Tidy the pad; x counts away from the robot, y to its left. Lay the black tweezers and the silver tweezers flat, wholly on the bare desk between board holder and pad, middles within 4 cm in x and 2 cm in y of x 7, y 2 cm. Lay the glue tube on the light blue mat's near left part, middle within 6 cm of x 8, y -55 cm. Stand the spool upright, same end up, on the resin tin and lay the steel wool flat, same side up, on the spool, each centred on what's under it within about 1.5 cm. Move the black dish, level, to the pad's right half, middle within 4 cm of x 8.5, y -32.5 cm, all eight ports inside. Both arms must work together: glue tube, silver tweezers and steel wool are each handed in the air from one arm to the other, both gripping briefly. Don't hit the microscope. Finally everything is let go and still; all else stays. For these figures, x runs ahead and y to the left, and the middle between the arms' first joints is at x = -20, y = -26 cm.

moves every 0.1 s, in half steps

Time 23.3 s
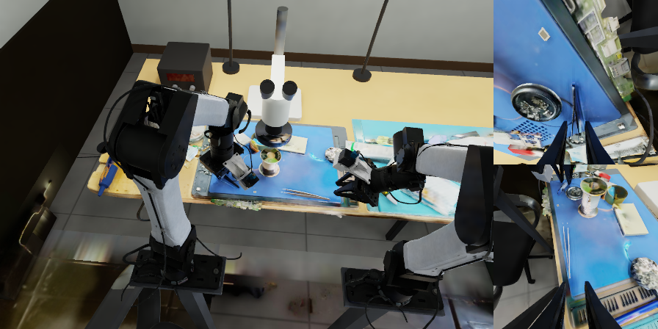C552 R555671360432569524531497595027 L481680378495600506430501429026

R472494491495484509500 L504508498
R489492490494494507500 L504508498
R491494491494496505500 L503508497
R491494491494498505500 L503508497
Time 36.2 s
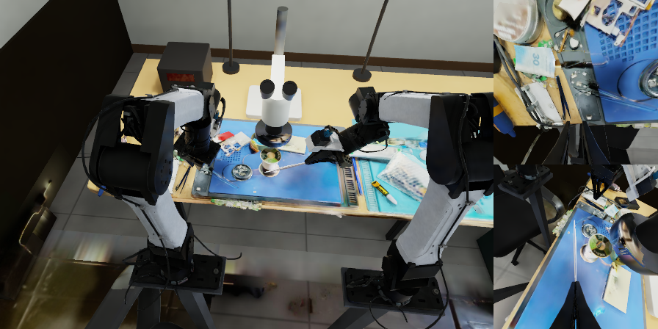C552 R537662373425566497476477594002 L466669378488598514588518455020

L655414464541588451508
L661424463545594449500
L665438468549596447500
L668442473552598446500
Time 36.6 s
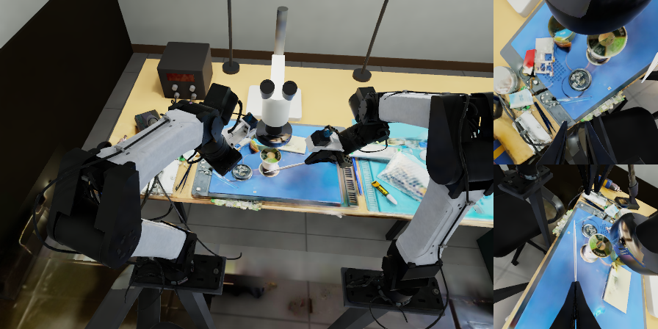C552 R537662373425566497476477594002 L485660371516593532567514427026

L664452479552596446500
L660458481551592448500
L625472486537570459500
L594478491525550469500
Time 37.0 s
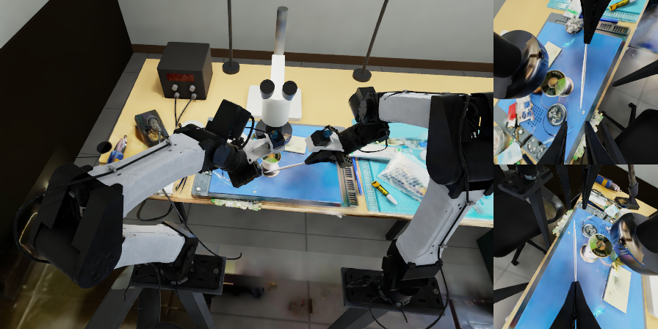C552 R537662373425566497476477594002 L506659366550580534532520407026

L561474499516528477500
L542476501512518484500
L530478499507514486500
L528480498506512489500
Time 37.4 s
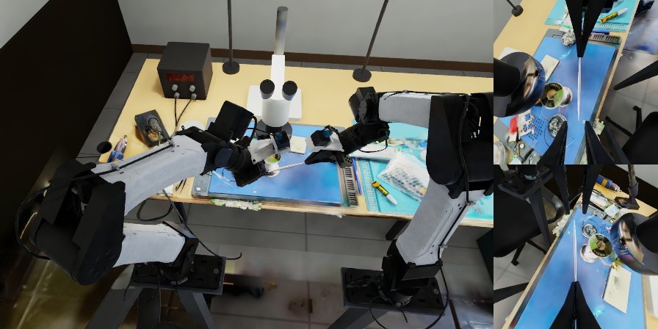C552 R537662373425566497476477594002 L509658366555576534527523406026

L524482496504510489500
L523482498504508489500
L523482498504508489500
L523482498504508489500
L523482496504508489500
L523484496504508489500
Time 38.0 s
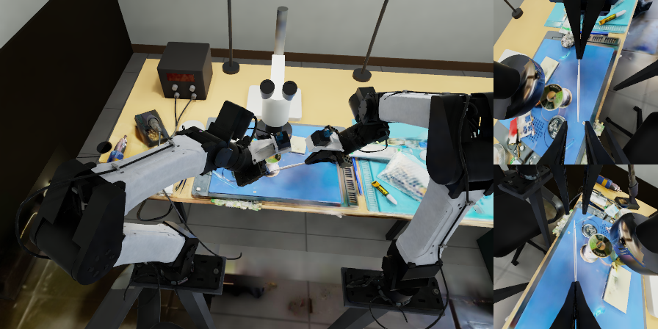C552 R537662373425566497476477594002 L510657366556576534526523406026

L519484498502508490500
L516486497503506492500
L516488497503506492500
L514488498503506492500
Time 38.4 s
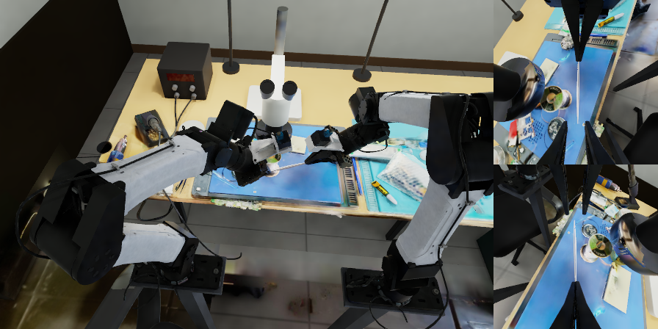C552 R537662373425566497476477594002 L511657366557575534526523406026

L514488498501506493500
L514490496501506493500
L512490497501506493500
L512490497502504495500
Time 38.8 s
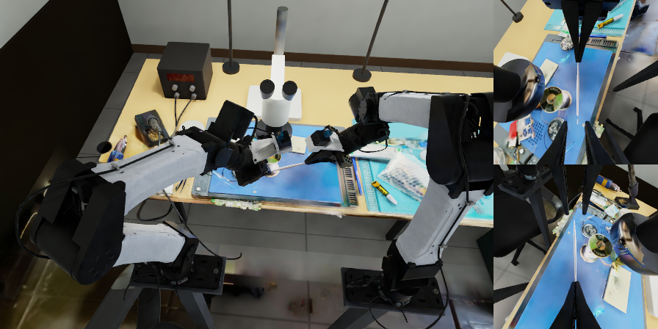C552 R537662373425566497476477594002 L511657366557575534526523406026

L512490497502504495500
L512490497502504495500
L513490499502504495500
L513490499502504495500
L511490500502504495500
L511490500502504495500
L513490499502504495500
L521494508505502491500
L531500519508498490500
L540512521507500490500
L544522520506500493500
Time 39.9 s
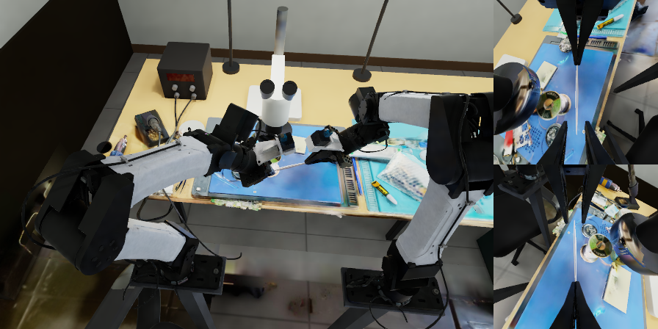C552 R537662373425566497476477594002 L514660367558574534525523406026

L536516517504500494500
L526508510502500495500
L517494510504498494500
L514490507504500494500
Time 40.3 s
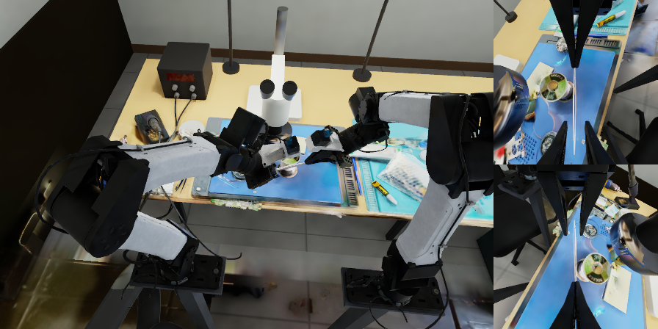C552 R537662373425566497476477594002 L517663368558574533524523406026

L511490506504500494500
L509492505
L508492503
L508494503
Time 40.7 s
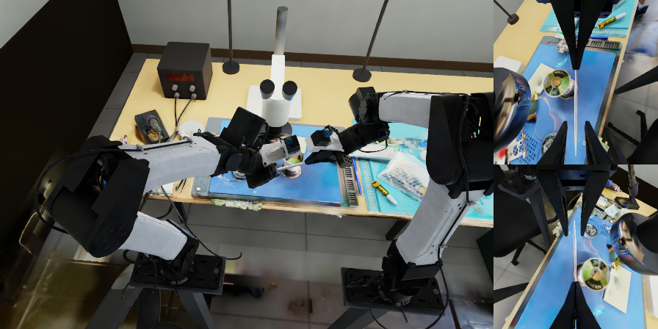C552 R537662373425566497476477594002 L517663369559574533524524406026

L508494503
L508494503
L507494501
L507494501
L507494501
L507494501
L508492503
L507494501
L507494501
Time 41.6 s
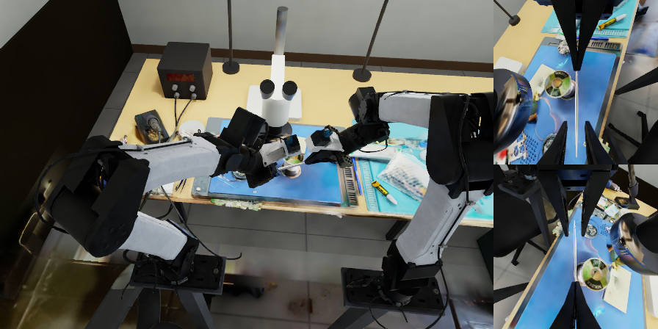C552 R537662373425566497476477594002 L517662369559573534524524406026

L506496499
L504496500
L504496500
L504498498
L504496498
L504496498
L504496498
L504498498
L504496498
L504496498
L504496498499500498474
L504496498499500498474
